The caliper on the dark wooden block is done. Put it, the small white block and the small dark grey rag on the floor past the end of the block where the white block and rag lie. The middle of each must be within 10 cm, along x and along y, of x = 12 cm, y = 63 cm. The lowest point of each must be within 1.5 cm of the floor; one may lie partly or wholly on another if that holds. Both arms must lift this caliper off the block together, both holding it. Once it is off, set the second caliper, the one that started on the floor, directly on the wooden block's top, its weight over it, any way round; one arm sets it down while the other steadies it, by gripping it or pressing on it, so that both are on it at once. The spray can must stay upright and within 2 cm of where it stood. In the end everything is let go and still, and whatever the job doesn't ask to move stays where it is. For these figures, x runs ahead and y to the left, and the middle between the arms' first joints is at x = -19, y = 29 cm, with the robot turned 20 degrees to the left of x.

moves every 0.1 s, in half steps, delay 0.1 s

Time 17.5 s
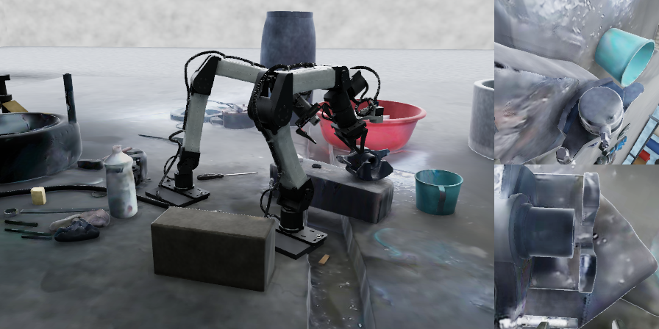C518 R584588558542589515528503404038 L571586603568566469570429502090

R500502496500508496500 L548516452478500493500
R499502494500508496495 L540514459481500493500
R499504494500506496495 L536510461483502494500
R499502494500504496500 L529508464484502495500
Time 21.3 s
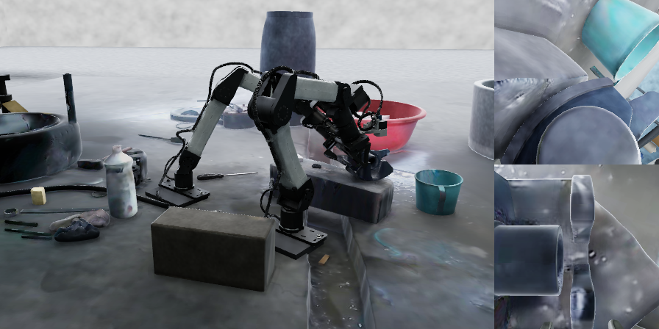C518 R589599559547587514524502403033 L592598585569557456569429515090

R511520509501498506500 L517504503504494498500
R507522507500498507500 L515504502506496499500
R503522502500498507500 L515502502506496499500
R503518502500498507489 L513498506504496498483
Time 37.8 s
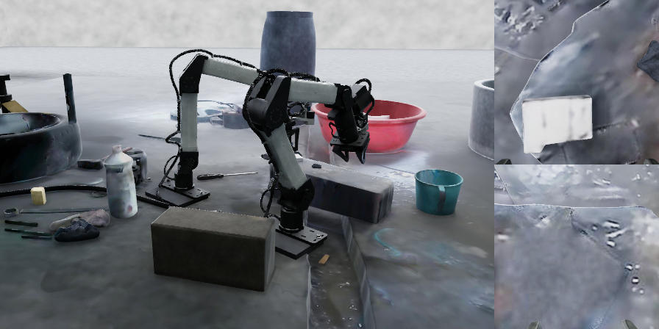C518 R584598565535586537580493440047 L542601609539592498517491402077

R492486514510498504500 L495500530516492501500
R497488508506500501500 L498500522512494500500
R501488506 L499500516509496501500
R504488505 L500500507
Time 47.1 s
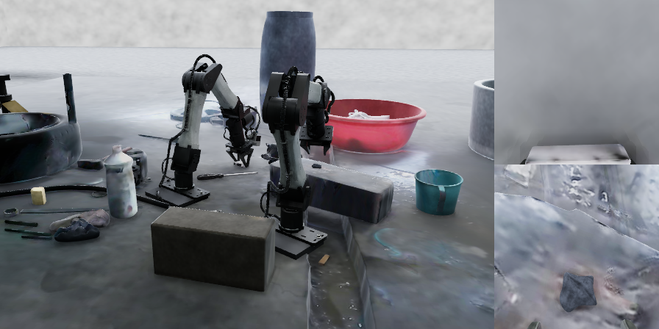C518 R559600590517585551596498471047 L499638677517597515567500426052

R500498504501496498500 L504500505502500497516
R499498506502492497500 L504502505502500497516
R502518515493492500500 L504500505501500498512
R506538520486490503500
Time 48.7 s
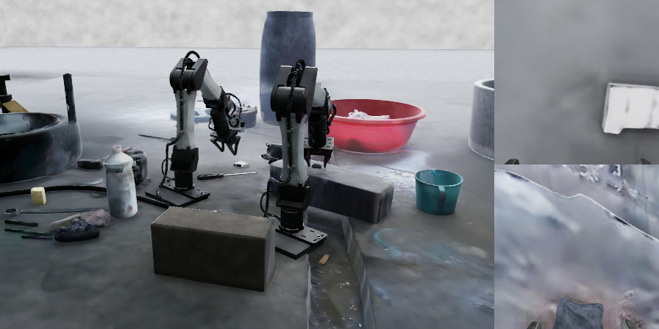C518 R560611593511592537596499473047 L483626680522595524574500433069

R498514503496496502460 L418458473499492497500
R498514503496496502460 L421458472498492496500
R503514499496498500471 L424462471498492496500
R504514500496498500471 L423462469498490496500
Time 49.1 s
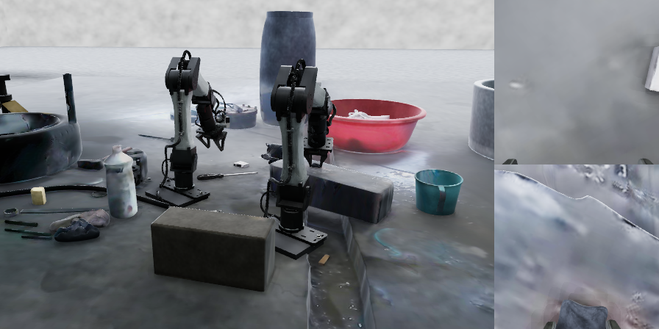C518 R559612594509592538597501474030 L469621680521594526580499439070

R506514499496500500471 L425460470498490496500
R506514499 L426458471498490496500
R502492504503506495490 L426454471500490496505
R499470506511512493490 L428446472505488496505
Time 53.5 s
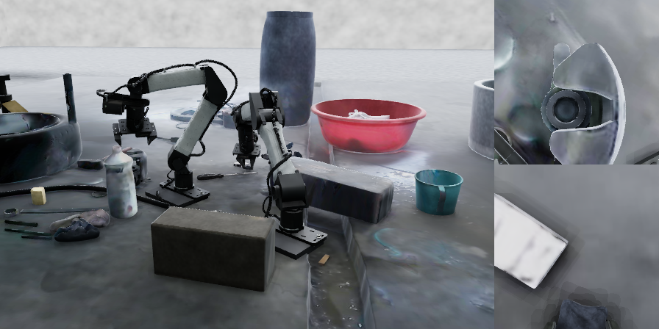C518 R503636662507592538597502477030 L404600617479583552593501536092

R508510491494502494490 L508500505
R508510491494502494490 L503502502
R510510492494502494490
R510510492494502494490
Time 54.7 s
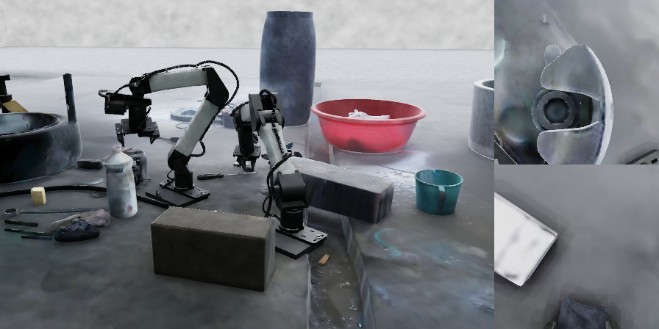C518 R504638660509593534597499476030 L406599618480582553593499536092

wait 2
R502500501502500501516 L475498494499492506500
R502502501502500501516 L452496489498486515500
R502502501502500501514 L442512502498486518500
L440530517498490518500
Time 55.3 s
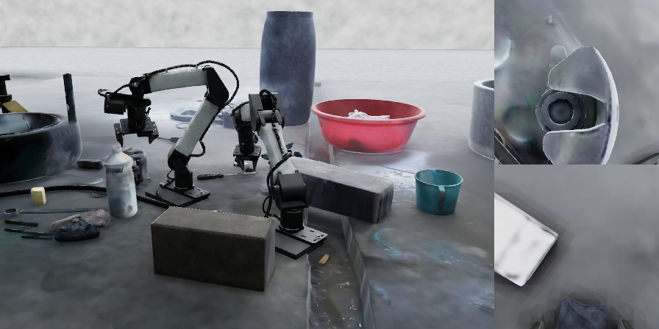C518 R504638660509593535597499476044 L404599618477582553592500540092

R502500501 L457550535498498511500
R499498502 L467556541497502508500
R503474499504504500500 L476552535496502507500
R507448497507510500500 L478546528496500507500
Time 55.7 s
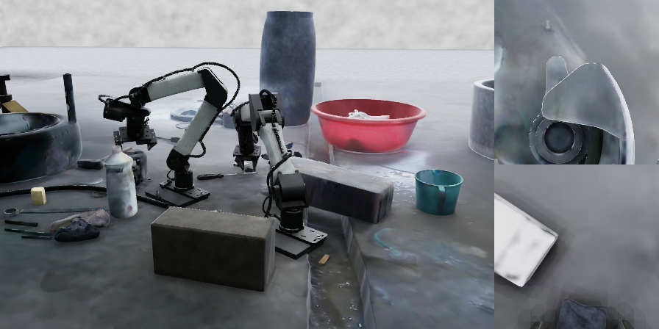C518 R504638660509593535597499476044 L402608624479581555593498538092

R521426482507514500500 L477534519496498507500
R531404470507518500500 L475524513495498508500
R538382458506520499500 L478518510495500508500
R529388469508516498500 L480514506496500507500
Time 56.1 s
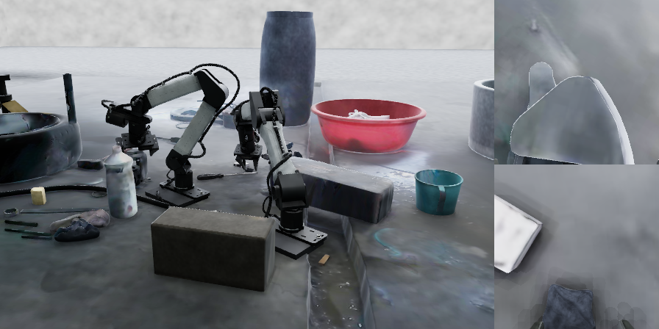C518 R506634657511593534596499471044 L402614628481581555593497537092

R537394464507516497500 L481514505496500507500
R547408451502518497500 L482514503494500506500
R556410440499520497500 L483514504494500506500
R548420452501516498500 L485512502494500506500
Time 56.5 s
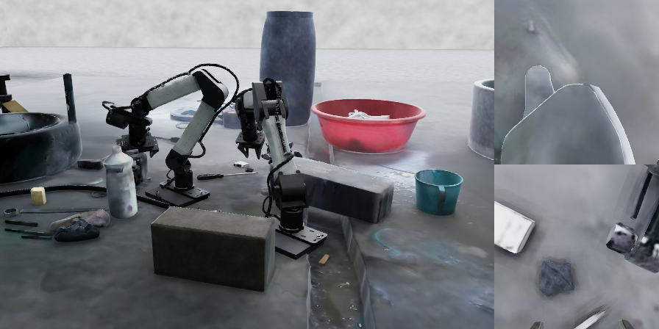C518 R509622654514592536593500464044 L402616629481581555593497536092

R548412452503518499500 L482512503494500506500
R549412448503518499500 L482512503496500507500
R542426451501516498500 L482512503496500507500
R546432437497522501500 L486514503495502504500
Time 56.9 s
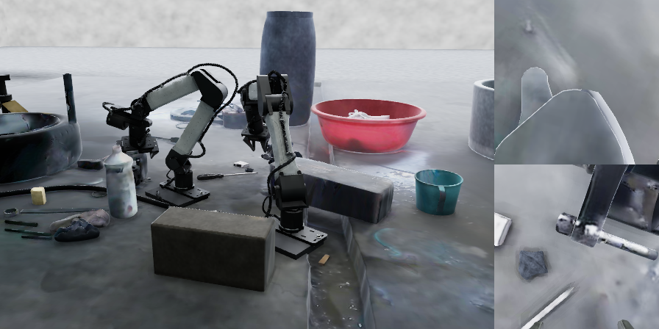C518 R515614648517592535590500457044 L402617630481581555593497536092

R549438425492530505500 L490514505495502504500
R558440418492536509500 L491514504495502504500
R562436419494540510500 L489512503495502504500
R564440420493542512500 L484506499494500506483
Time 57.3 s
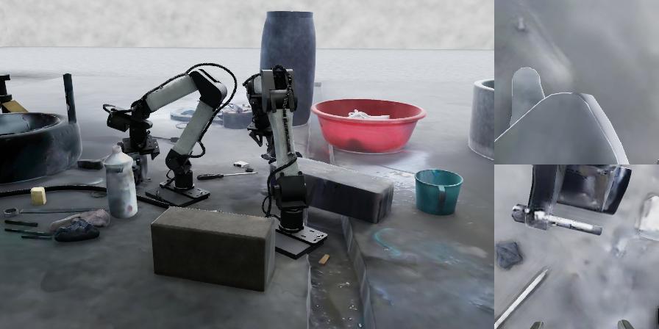C518 R522608641519593531583501445044 L403619631483582555593495535092

R561448418492542514500 L484504499494500506483
R559458412488542516500 L484504499496500507481
R558464407487540518500 L484504499496500507489
R556464406487540518500 L488504500497502505487
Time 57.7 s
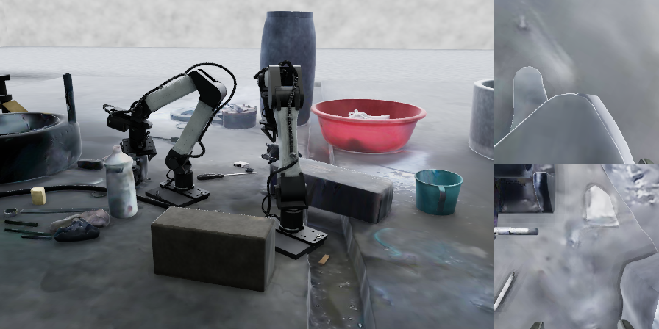C518 R533603632521595524569503428044 L402619631482582554593497536069

R552462405487540518500 L494502501498502503492
R549462406487540518500 L496502502499502502460
R547464405487540518500 L496502502499502502460
R547466402486540519500 L496494502499502502460
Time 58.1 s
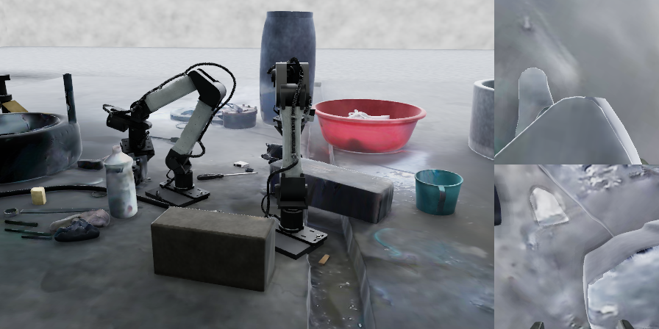C518 R544600622519597515552503415044 L402620631482582554593498536065

R547466402486540519500 L497484501
R542464402487538520500 L497456501
R541466400486538519500 L497426501
R533466412492536521500 L494396501
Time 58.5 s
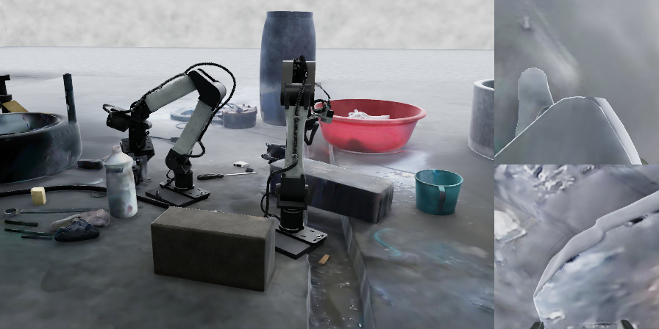C518 R555597612516599507533501406044 L402620630482583553593497536065

R527468427495536523500 L491368504503502507490
R513472442499528521500 L477362514511502516490
R508472446506530525500 L457352527520504529490
R494472456506520520500 L447370536524506536490
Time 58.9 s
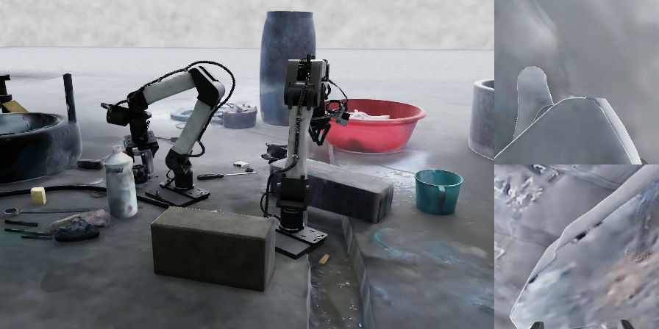C518 R563595605509600503515502401044 L408615626494590543592488538065

R500470455511526524500 L450370535526506535490
R502470452515532526500 L458386533523506531490
R509472444519538530500 L464392532524506529490
R512470444520542532500 L461400532523506531490
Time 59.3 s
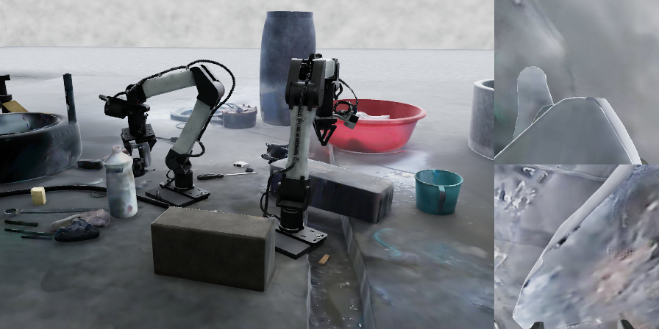C518 R566594600501600507499507400044 L406609627492590544592490538065

R509466451525542532500 L461404532523506531490
R506468457528542531500 L458404533525506532490
R505470458528540531500 L456404534524506534490
R505470458529540530505 L456408534524506534490
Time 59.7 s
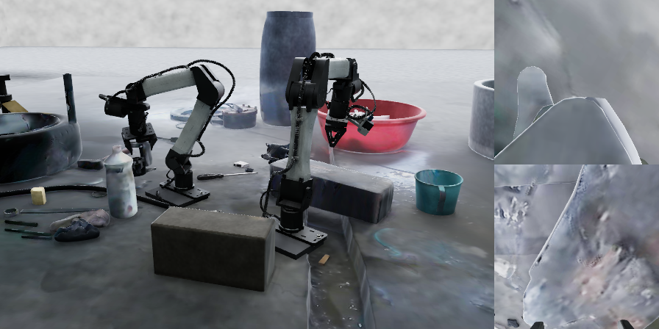C518 R572592591492598516474513404044 L406608626493590544592489538065

R506470459529540530505 L462418531523504531490
R506472459526538526500 L471432527522504525490
R507472462526536523500 L479448522518504521490
R503474469522530521500 L483466516512504515490
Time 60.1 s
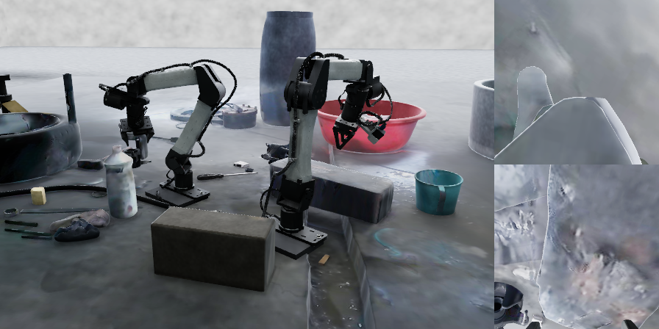C518 R578591583486595527451517415048 L403601629486586549593495536065

R500474474522526518500 L486480510508502510490
R495476478519522514500 L487490506505502508490
R491476480518518513500 L489494503502502508490
R490474486517516511500 L489494503502502508490
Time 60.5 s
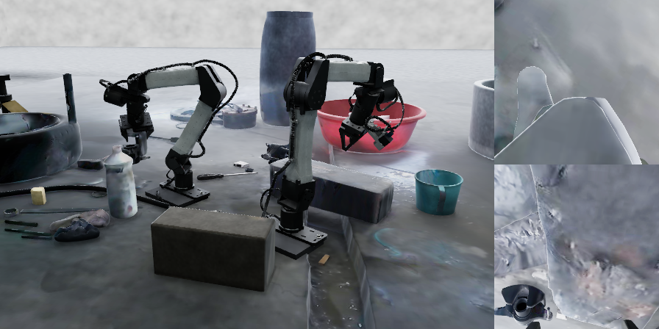C518 R582591578484592535437518424048 L403598630484584552593495535065

R489474488517514511500 L489494503500502507490
R485478490516512512500 L489494503501500506490
R486478492516512512500 L492496502
R486478492514510508500 L493496500
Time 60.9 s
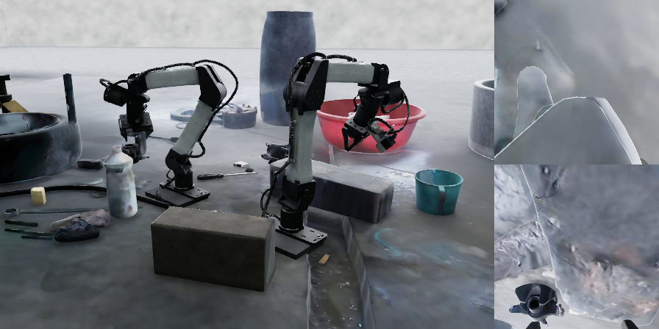C518 R584590575484591539431518430048 L402598631483583553594497535065

R486478489512510507500 L494496501
R485480490512508507500
R483478494511506505500
R480478497511504505500
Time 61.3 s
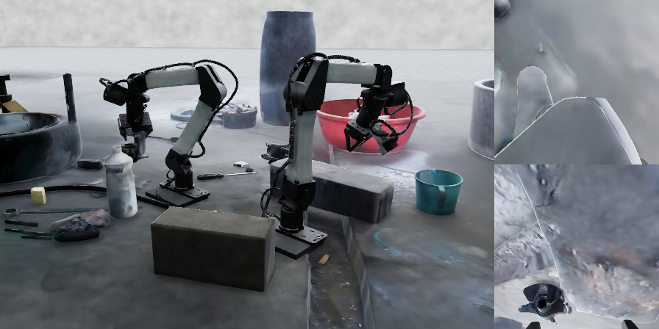C518 R585590573484590541427517434048 L401598631482583553594498535065

R478478501510502504500
R478478501510500504500
R478480501510500504500
R478480501510500504500
R481482500508500503500
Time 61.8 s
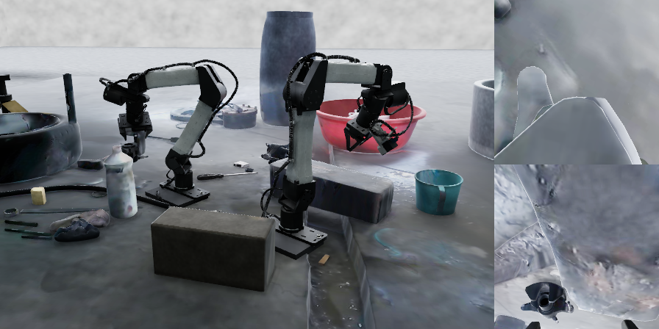C518 R584589573484589543426518435048 L401597631482583553594498535065

R487488499505500503500
R489496498
R492502497
R493504496
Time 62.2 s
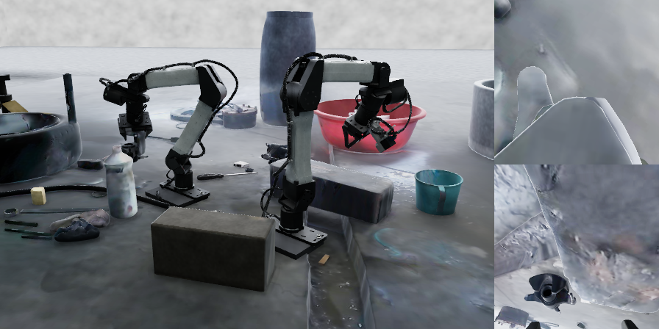C518 R583587573484587546426521436048 L401597631482583553594498535065

R495504497
R498502499
hold
hold
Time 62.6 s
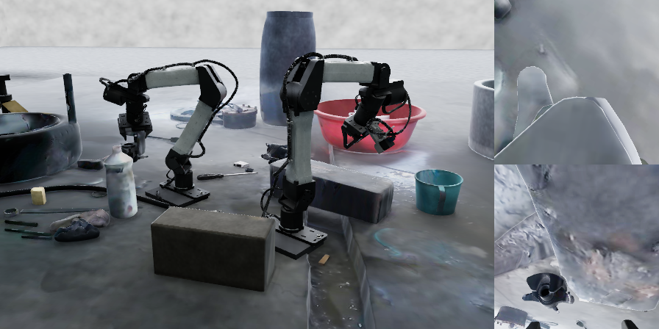C518 R582588573483587546426519436048 L401597631482583553594498535065

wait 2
L503504495497490493490
L504508490496482488490
L515502495492474486490
L523494500488470485490
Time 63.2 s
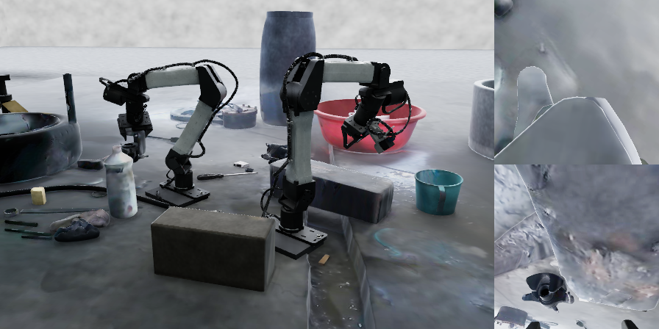C518 R582588573483587546426519436048 L401597631482583553592495539065

L539476517486476492490
L548458530490480496490
L560454528494492501490
L565460521495500504490
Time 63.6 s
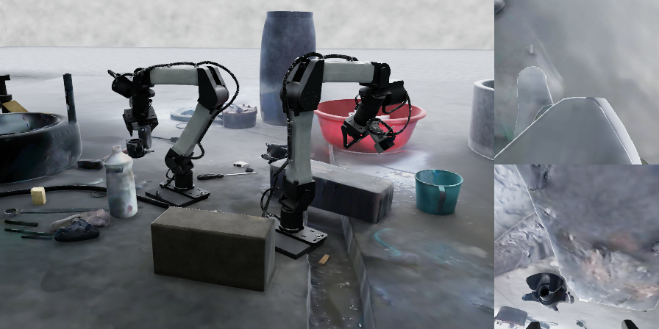C518 R582588573483587546426519436048 L406593638483584551590493542065

L568474507494514506490
L571484499491524506490
L571482499490526508490
L571476507491528511490
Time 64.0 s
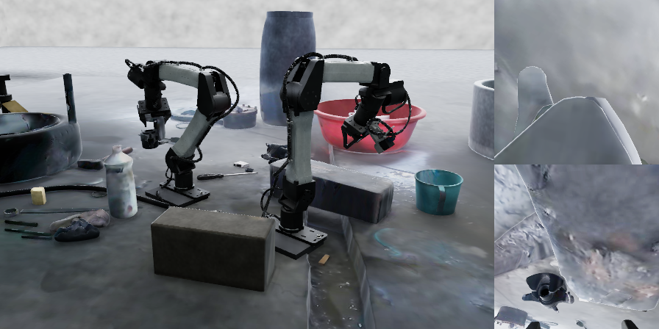C518 R582588573483587546426519436048 L419587643490583555595492530065

L547478503493518512490
L541482502495520511490
L541488502496522514490
L553492505495534516490
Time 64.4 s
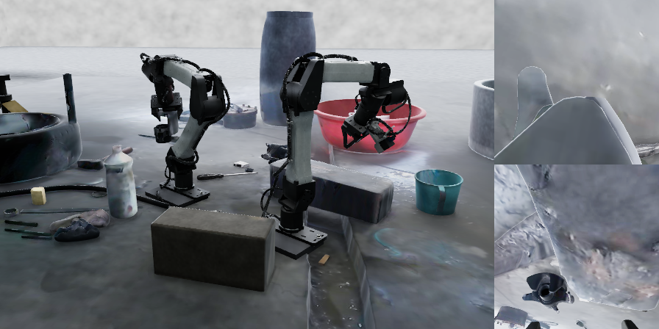C518 R582587573483587546426519436049 L432583646501583556599492511065

L566488508499540513490
L564488502500540512490
L561488500502540513490
L558490498502536513490
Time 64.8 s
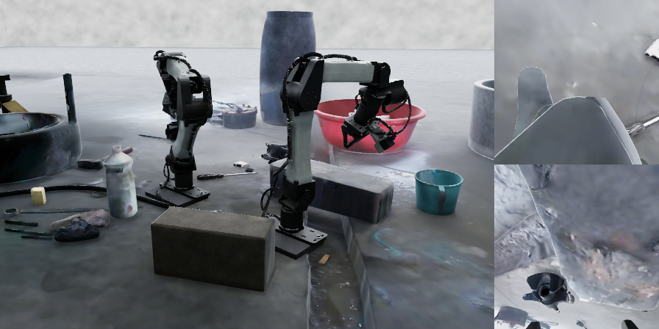C518 R582587573483587546426520436049 L446581647515583553598493483065

L557492495502534513490
L556494490502532513490
L551496487503530514490
L548498483505528515490
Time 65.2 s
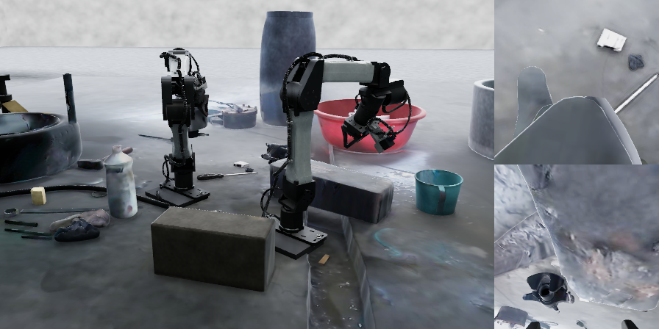C518 R582587573483587546426520436049 L460579645531583547590492456065

L545498481507524516490
L546498479509524515490
L547496482513524513490
L546496486516524512490
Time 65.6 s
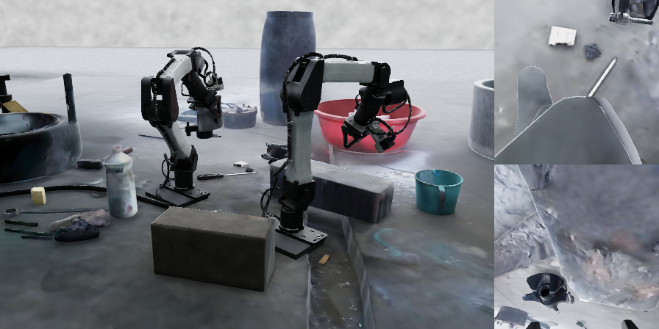C518 R582587573483587546426519436049 L473579638542583537575491435065

L547496492519524512490
L550496496521526508490
L556494502523526505490
L561492507524526503490
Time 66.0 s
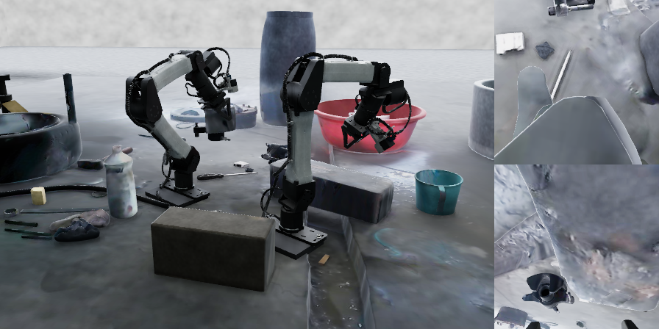C518 R582587573483587546426519436049 L484579628549584523556490418065

L570492513527528502490
L579494514526528500490
L585490515527530498490
L589488513528530494490
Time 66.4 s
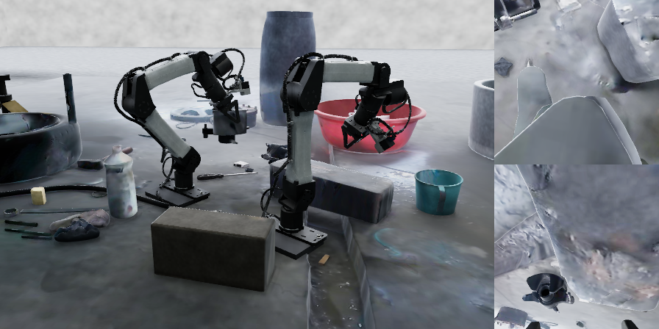C518 R582587573483587546426519436049 L493580619553584509533490406065

L591486509528532494490
L595484503527536491490
L596482496526540488490
L598482490526544485490
